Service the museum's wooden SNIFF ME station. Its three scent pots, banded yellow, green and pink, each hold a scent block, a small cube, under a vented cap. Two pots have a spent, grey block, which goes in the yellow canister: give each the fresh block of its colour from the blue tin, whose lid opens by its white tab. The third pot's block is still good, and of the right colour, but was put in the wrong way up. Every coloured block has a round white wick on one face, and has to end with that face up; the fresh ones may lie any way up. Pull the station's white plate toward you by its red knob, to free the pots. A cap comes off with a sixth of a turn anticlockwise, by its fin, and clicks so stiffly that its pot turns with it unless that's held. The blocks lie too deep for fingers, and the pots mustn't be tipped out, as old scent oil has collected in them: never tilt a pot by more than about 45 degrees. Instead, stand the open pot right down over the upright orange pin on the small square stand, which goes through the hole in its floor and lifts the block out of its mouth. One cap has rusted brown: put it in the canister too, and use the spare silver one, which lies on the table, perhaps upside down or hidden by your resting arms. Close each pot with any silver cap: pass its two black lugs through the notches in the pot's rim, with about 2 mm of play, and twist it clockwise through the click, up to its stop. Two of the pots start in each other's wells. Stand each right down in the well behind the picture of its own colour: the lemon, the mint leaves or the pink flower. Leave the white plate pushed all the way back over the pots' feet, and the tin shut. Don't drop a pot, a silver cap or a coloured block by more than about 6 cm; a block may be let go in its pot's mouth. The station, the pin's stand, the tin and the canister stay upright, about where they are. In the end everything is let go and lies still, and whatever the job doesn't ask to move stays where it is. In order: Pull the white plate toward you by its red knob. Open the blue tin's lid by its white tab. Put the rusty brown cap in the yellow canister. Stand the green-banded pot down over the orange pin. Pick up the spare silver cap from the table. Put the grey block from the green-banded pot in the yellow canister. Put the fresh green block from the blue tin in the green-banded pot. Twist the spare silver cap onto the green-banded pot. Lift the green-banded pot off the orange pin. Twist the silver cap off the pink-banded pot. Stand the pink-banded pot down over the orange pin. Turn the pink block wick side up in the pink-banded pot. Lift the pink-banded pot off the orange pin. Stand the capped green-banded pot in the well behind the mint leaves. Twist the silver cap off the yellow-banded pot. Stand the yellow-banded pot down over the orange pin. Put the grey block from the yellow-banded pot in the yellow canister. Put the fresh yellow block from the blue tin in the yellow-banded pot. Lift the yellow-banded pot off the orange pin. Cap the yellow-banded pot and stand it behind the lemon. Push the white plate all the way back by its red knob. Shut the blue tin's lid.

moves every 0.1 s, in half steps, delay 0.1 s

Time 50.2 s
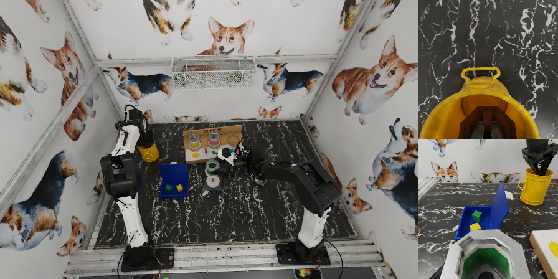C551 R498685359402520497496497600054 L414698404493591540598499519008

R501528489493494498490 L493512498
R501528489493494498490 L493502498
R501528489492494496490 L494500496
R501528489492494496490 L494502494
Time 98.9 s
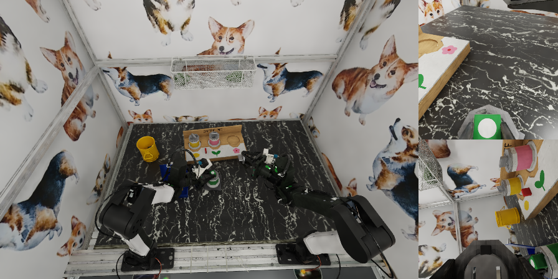C551 R533675367429513569501599483054 L501698358584535542544500410023

L498504501
L498504501
L498504501
L498504501
L498504501
L498504501
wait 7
L499502498498500501524
L500502500498500501524
L499502498498500501516
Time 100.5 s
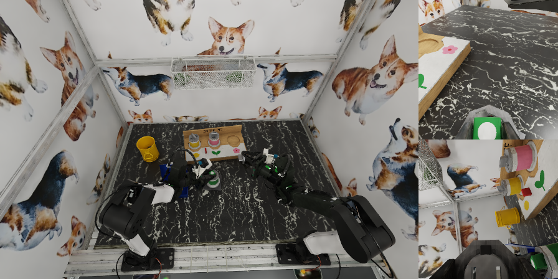C551 R533675367429513569501599483054 L501698358584535542545500410037

L499502498
hold
hold
hold
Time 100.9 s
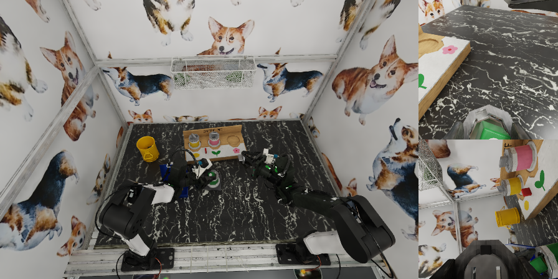C551 R533675367429513569501599483054 L501698358584535542545500410045

hold
L499480498493498498500
L501458496485496494500
L492424502483490480500
L488390514486482464500
L469388523478470446500
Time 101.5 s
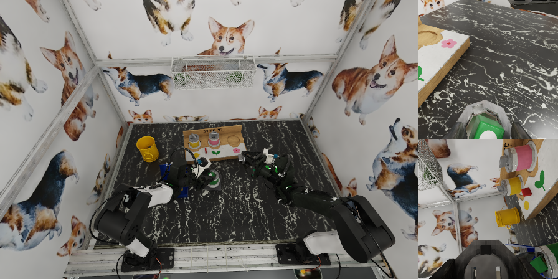C551 R533675367429513569501599483054 L500696357583538541548491413045

L451400524466460435500
L439422520455454426500
L439430514451452421500
R485498505500506500490 L440424515452450417500
